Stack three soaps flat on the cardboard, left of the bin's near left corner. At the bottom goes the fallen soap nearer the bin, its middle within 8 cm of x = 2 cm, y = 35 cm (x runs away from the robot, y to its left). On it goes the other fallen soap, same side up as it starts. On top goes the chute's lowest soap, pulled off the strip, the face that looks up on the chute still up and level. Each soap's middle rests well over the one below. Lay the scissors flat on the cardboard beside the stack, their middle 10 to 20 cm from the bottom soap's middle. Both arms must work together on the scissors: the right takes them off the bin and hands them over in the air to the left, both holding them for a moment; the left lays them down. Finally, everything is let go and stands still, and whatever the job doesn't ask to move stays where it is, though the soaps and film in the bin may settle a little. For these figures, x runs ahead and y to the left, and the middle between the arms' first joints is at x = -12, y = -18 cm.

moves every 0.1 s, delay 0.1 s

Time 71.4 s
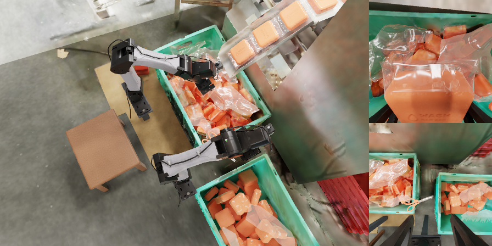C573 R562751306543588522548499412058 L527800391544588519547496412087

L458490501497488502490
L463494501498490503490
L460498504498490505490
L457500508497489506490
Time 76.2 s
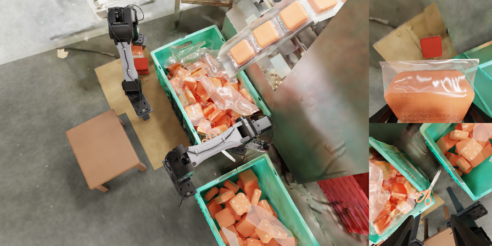C573 R555781310505600501475502403058 L429845463497600492600503498087

R492518500501511510500 L501532504500494497490
R492520500501512510500 L501531507502494497490
R491523500502513511500 L501537507501494497490
R490525501502513511500 L501542504500493497490
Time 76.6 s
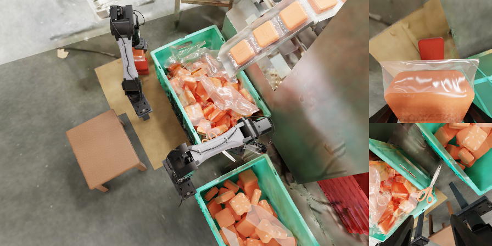C573 R553785311499600502467502406058 L429857464498599490600503502087

R491524502502514511500 L501543505500493497490
R491522502502513510500 L501537506501494497490
R491524502503513510500 L501537506501495497490
R490526502503513510500 L501538504501496497490
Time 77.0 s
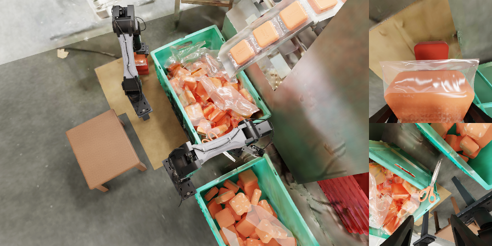C573 R552791312493600505457502410058 L429871464498599488600503506087

R489527503503513511500 L501540502501496497490
R488533506504513512500 L501535499501497497490
R487536507505513512500 L502527498501497497490
R486536507505513512500 L502518500501498497490
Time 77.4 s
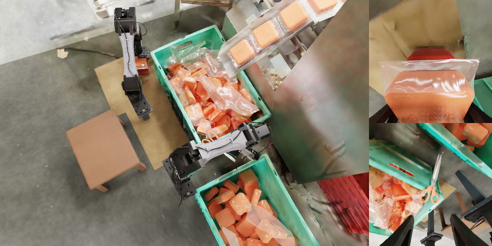C573 R550799313487599510449502414058 L429884465498599488600503508087

R488530507504511510500 L502511501501498497490
R491525506504508508500 L502507500501498497490
R491521505503507507500 L502505497500498497490
R491518503502506507500 L502504495499498497490
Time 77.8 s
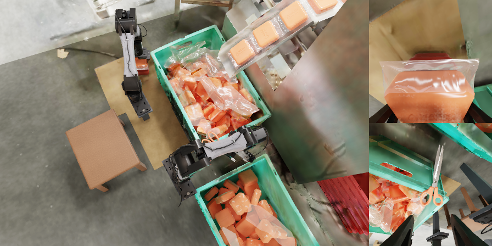C573 R547807315482597515442502418058 L429887466498600490600503508087

R490516502501505507500 L502504494498498497490
R490515501501504507500 L502503494498499497490
R489515501500504508500 L502503493498499497490
R488514501500504508500 L502503492498499497490
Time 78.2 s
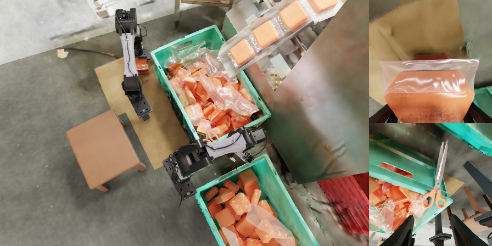C573 R547811317482597518440504420058 L429888467498600491600503509087

R488514500500504508500 L502504492498499497490
R487511499500503507500 L502503492498499497490
R488508499500503507500 L502502493498499497490
R489506498499503507500 L502502493498499497490
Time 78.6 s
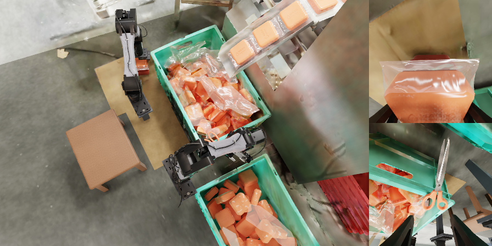C573 R547813317481596520439504421058 L429889466498600491600503509087

R489506498499503507500 L502501493498499497490
R489506498499502507500 L502501493498499497490
R488506497499502507500 L503501494498499497490
R489505497499502506500 L503501494498499497490
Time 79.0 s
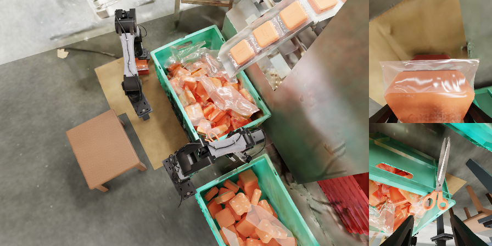C573 R546814318480596520439504421058 L429889466499600491600502509087

R492502497499501505500 L503501494
R495500498499501503500 L502500495
R496499498499501503500 L501500495
R496498498 L500500495
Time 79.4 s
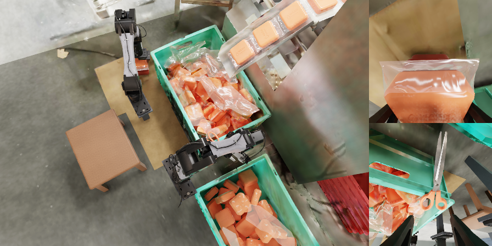C573 R545815317477595520438501422058 L429889466501600490599500510087

R497498498 L500500495
R498499498 L500500495
L500500495
L500500496
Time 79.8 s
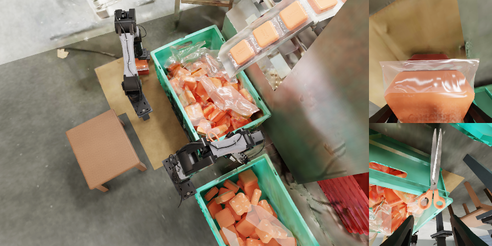C573 R544815317475595519437500422058 L429889466501600490599500510087

L500500496
L500500497
L500500498
hold
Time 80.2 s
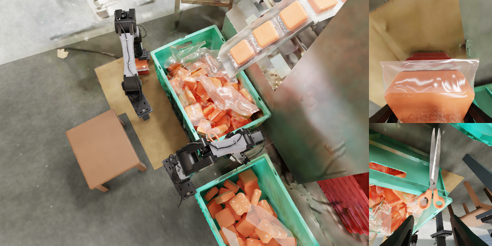C573 R544815317475595519437499422058 L429889465501599489599500510087

hold
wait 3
L500500500500500500514
L500500500500500500506
L500500500500500500505
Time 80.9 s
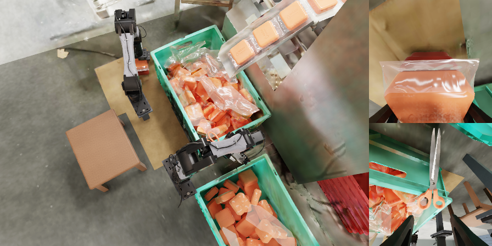C573 R544815317475595519437499422058 L429889465501599489599500510089

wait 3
R500513501 L500490501
R498526501 L500479501
R498535501 L500469502
R498538502 L499458509503500501500
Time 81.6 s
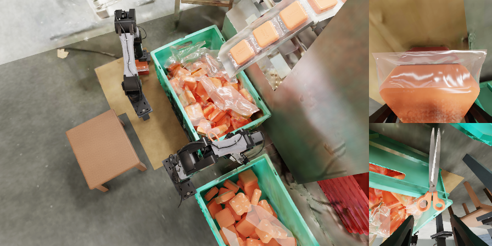C573 R543818316474595519437498422058 L430888461502599485599500510091

R503532504501500496500 L499455517505500501500
R505526504502500495500 L499458517505500501500
R505521504502500496500 L499466511504500501500
R504515504501500496500 L500476506
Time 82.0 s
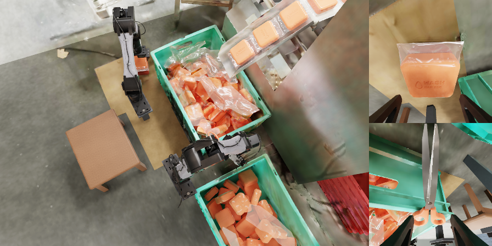C573 R542827316473594519437497423058 L429878464501599488599500510091

R503511503501500497500 L500479505
R501509502 L500479508
R500509502 L500477509503501500500
R498509501 L499476511504501501500
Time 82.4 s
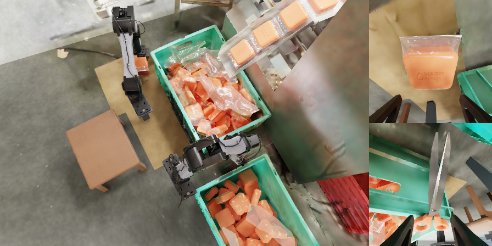C573 R543828317475595519437499423058 L429875462501599486599500510091

R498509501 L499476512504501501500
R498509501 L500477510504501501500
R498508501 L500479509503501500500
R498507501 L500482509503501500500
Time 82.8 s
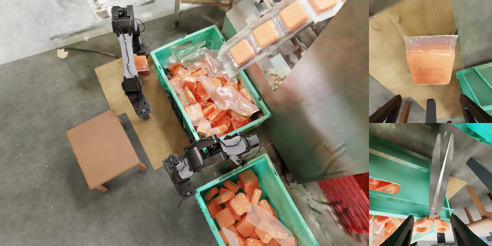C573 R543829317475595519437499423058 L429872463501599486599500510091

R497507501 L500485510503501500500
R497506501 L499486511504500501500
R497506501 L499486512505500501500
R498505501 L499488512505501501500
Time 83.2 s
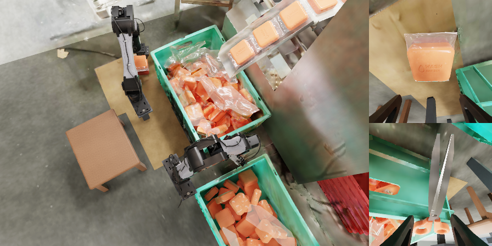C573 R543830317475595519437499423058 L429870462501599486599500510091

R501503501 L500493508503501500500
L500499502
hold
hold
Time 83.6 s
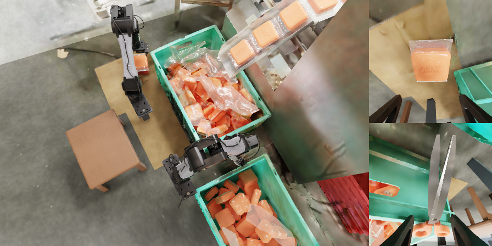C573 R543831317476595520436500423058 L429867465501599489599500510091

hold
hold
hold
R499500500500500500460
R499500500500500500460
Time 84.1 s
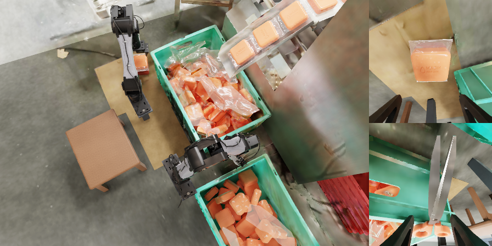C573 R543831317476595520436500423048 L429867465501599489599500510091

R499500500500500500462
R500499500500500500478
R500499500500500500479
R500499500500500500479
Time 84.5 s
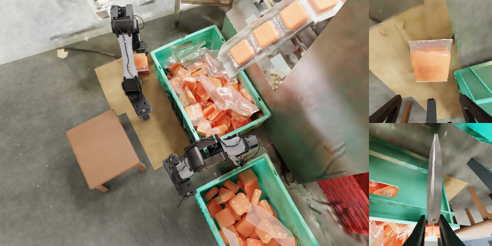C573 R543831317476595520436500423022 L429867465501599489600500510091

hold
R500495500 L501486499
R500492500 L501471497500499500500
R500489500 L501458496
R500485500 L501447497502499500500
R500482500 L501445497
R502479501 L501447492
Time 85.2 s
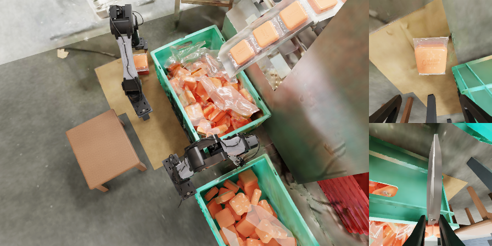C573 R542831316475595519436499423022 L429857466501600491600500510091

R504479502 L502462489
R504478502 L503463487498499500500
R503478501 L503459488
R502477501 L503452489
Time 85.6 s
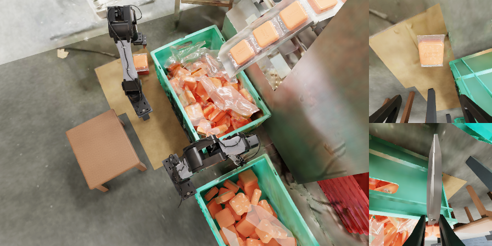C573 R542829316475595519436498423022 L429845464501600492599500510091

R503476501 L506448488
R503476501 L509449487
R502476501 L510449487
R502476502500502499490 L514450486500498500500
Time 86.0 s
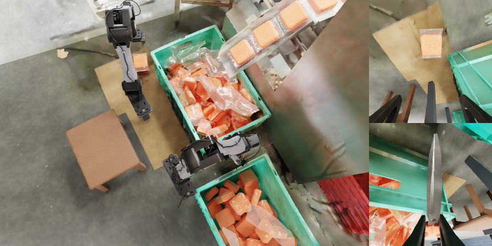C573 R543825316475595519436499423022 L430831461501600491599500510091

R501475502500504499490 L518451485
R502475502500505499490 L520451483
R502478501501504499490 L516462487
R502479502501505499490 L518466484500497500500
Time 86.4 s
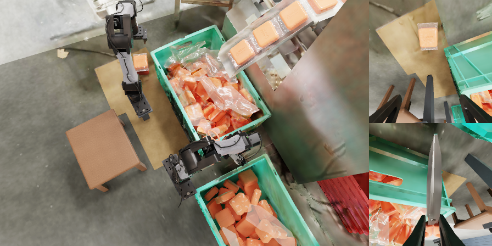C573 R543822317475595519434498425022 L435819456500600491600500509091

R502480502501506499490 L521468480500496500500
R502479503501507499490 L527466475500497500500
R503480503502505498490 L521472479500496499500
R503480503502506498490 L522478474499496499500
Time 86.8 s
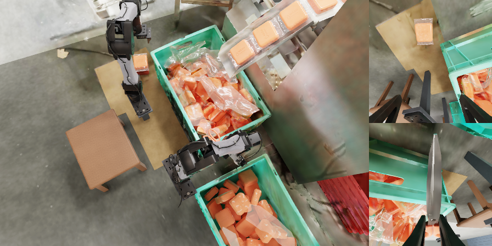C573 R543820317476595520430497428022 L441810451500600492600501509091

R502481504502506498490 L525483470497495500500
R503480504502507499490 L530483465497496500500
R502482504502506499490 L525486471498496500500
R502482504502506499490 L522489469497495500500
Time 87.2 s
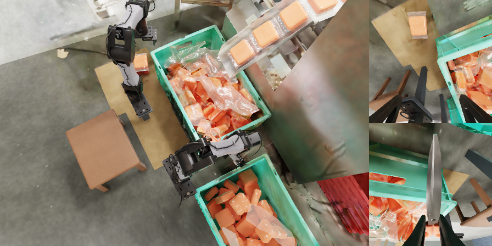C573 R543818317478595521426497432022 L450805444500600491600500508091

R502482504502506499490 L524491467497494500500
R502482505502506498490 L525492466497495500500
R503482505503507498490 L528491465497495500500
R503482505503507498490 L527492464497494500500
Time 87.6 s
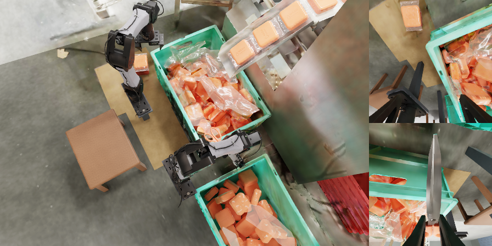C573 R543817317479595521423497436022 L458802436501599490600500508091

R503483505503506498490 L523494468497494500500
R503483505502506499490 L523494466497494500500
R502484505502507499490 L523494466497494500500
R503483505503507498490 L526494462497494500500
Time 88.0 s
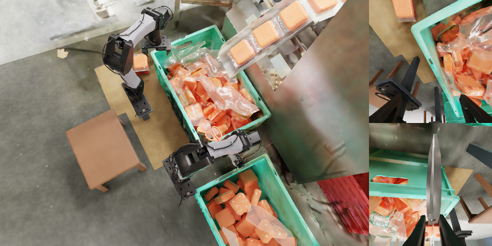C573 R543816318480595522419497441022 L467801427501599488600500508091

R503483505503506498490 L519495469497494500500
R503483505503506498490 L518495469497494501500
R502484505503506498490 L519495467497494501500
R502484505503507498490 L523494461497495501500
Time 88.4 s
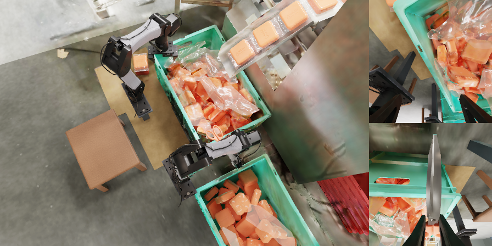C573 R543815318481595523416497446022 L475799418501599486600500508091

R502485505503505498490 L517494468497495500500
R502486505503505498490 L515494469497493501500
R502486505502506498490 L517494467497494501500
R502486505502507498490 L522494462498495501500
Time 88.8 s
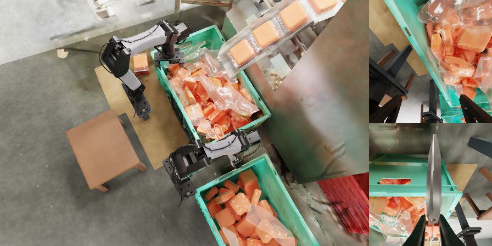C573 R544814318482595524413497451022 L482799408501599484600500507091

R502486505503506497490 L518494470498495500500
R503487504503506497490 L518493472498494499500
R503487504503506498490 L522492471498494499500
R502488505503507498490 L527491466498496498500
